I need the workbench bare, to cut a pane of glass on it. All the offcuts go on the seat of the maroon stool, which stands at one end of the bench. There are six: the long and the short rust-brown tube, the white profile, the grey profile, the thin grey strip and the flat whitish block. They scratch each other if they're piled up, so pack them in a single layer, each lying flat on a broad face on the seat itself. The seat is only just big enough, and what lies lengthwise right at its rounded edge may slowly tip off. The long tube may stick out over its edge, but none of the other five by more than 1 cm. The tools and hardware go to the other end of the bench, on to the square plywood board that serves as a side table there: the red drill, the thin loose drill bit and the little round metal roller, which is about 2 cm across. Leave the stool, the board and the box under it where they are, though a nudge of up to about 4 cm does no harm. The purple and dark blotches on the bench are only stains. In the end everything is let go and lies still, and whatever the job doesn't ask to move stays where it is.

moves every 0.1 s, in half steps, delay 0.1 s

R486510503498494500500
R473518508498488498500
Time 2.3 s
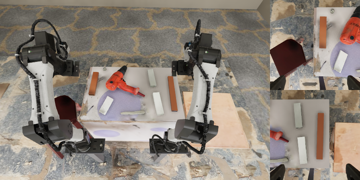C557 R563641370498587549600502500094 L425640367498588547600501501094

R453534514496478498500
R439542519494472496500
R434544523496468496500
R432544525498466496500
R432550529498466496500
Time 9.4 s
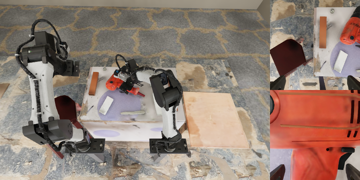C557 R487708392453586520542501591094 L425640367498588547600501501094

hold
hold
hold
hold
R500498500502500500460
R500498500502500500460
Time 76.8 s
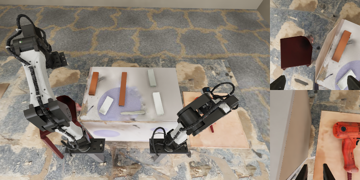C557 R602702357492580560600504509024 L405640374482589542592500539094

R437472543499514512500
R437472547499516510500
R445474540501512508500
R439472541503514508500
R439470539501516508500
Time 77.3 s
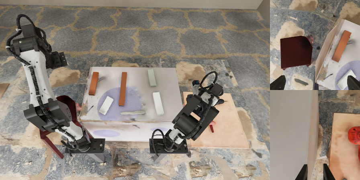C557 R590701365489583555599509506024 L405640374482589542592500539094

R444472534503514508500
R438470533503514508500
R436468533501516508500
R442468529502514506500
R436464529503514508500
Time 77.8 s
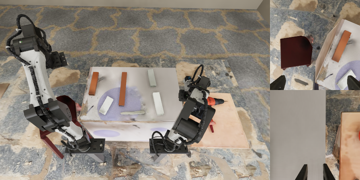C557 R577700371490586550599511501024 L405640374482589542592500539094

R434462527503518508500
R442460525504514506500
R435456521503514508500
R431452519503518508500
R437454517503514508500
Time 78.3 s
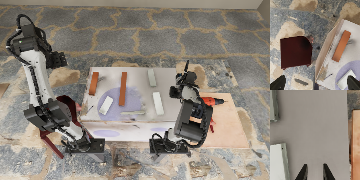C557 R565700375491589545599512496024 L405640374482589542592500539094

R431456511501514508500
R428458505499518508500
R436460505499516508500
R428464501499516510500
R428470500497520510500
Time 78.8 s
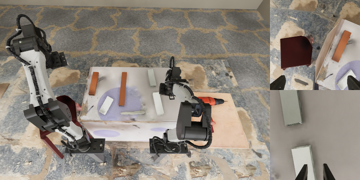C557 R550697377491590542599514493024 L405640374482589542592500539094

R432474497497516510500
R425476496495516510500
R425482494491520509500
R425484494491518509500
R423484490491518509500
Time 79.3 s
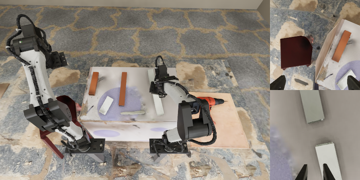C557 R536696376491592539598515488024 L405640374482589542592500539094

R425484488491520509500
R421484486491518509500
R419486484489518509500
R418488480489520509500
R418488478486520507500
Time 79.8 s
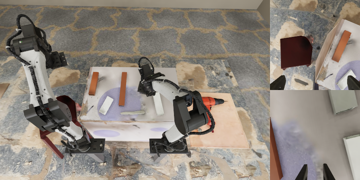C557 R519696375491594534597516482024 L405640374482589542592500539094

R416488474486520507500
R418486474486520507500
R420488472486520507500
R421488468486520505500
R421490466486520503500
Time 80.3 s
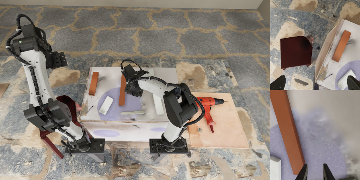C557 R500696372489595529595518475024 L405640374482589542592500539094

R423490466486520503500
R423490464484520503500
R425490462484520503500
R431492461484518501500
R431492457484516501500
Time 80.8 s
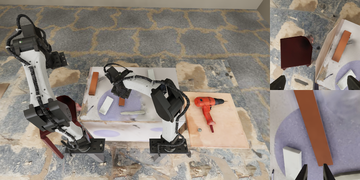C557 R482696368489597524593518468024 L405640374482589542592500539094

R431492457484516501500
R439492459484516501500
R438492455482516499500
R436494451482516499500
R448494456482514499500
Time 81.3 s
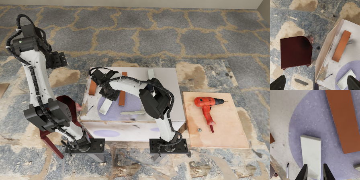C557 R467696364489597520590518461024 L405640374482589542592500539094

R448496450480512500500
R444498448478514498500
R456496453482512499500
R464500451480510500500
R474500450480510498500
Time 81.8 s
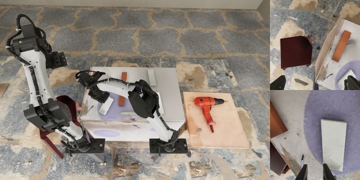C557 R453697360489598517588517456024 L405640374482589542592500539094

R465498457482510497500
R460500453482508497500
R464504449480508498500
R472502450480508496500
R479502456482508495500
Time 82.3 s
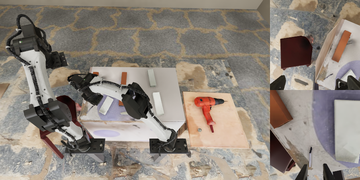C557 R444698356488598514586517453024 L405640374482589542592500539094

R489500459482506495500
R495500460482506495500
R497498460484504495500
R493498462484504497500
R493498460484504495500
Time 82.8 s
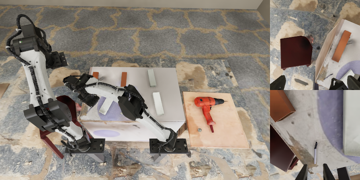C557 R439699355489599511585516450024 L405640374482589542592500539094

R493500460484504495500
R495500462486504495500
R505500463486502495500
R509498465486502495500
R510496469486502495500
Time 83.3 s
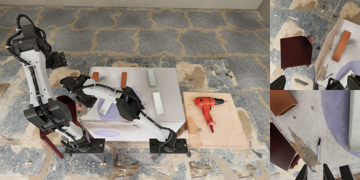C557 R436700353489599510585515449024 L405640374482589542592500539094

R510496469486502495500
R508496469488502497500
R508498473490502497500
R506498479492502497500
R507498487
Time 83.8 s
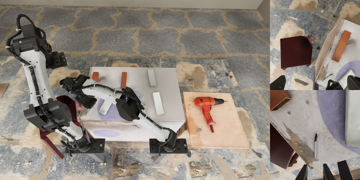C557 R437700350490599506585512448024 L405640374482589542592500539094

R504496498
R500496502
R498496504
R498500504
R498500504
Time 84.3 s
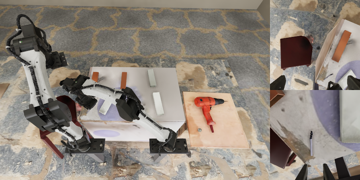C557 R438699349491600504584509447024 L405640374482589542592500539094

R498500504
R498500504
R498498504
R498500504
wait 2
R496512506500500498500
R493522509
R493538511498500494500
R497550508497500490500
R500540504497500492500
R506536502497500492500
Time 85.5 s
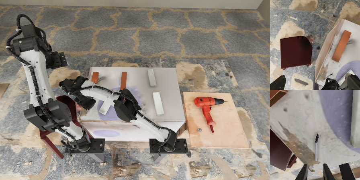C557 R435704350492600504584509447024 L405640374482589542592500539094

R508528501
R506532502
R506534502
R504536502
R502536504
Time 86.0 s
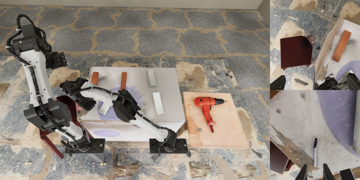C557 R435707350493600503585507447024 L405640374482589542592500539094

R500538504
R500536504
R502536504
R502538504
R504532504
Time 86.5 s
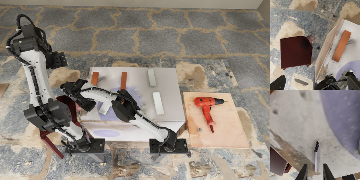C557 R434710350493600503584508447024 L405640374482589542592500539094

R502528504
R504524502
R506522502
R504522502
R504520502
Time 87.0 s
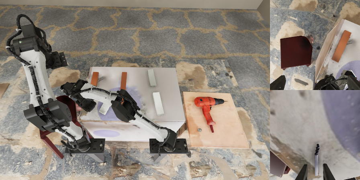C557 R434711351493600503585507447024 L405640374482589542592500539094

R504516502
R504512502
R504512502
R504512502
R504512502
R504512502
R504512502
R504512502
R504512502
R504512502
R504512502
R504510502500500498476
R504510502500500498476
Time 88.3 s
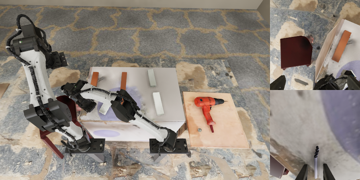C557 R434712350494600503585507447016 L405640374482589542592500539094

R502508504500500498492
R502508504500500498495
R502508504500500498495
R502508502500500498495
R502508504
R502508504
R502508504
R502508502
R502508502
R502508502
R502506502
R502506502
R502508502
R500490504500500500495
R498474504502500504495
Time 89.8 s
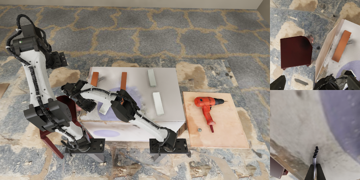C557 R435712350494600503585507447005 L405640374482589542592500539094

R500454502
R506432500502500506495
R516406495503500508495
R525382490505500508495
R531372492505500508495
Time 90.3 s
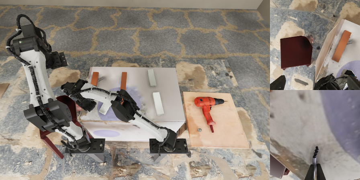C557 R435712351494600503584506447005 L405640374482589542592500539094

R536362495505500508495
R545374509502498506495
R554392520502498502495
R554404522502498502495
R550406518502496504495
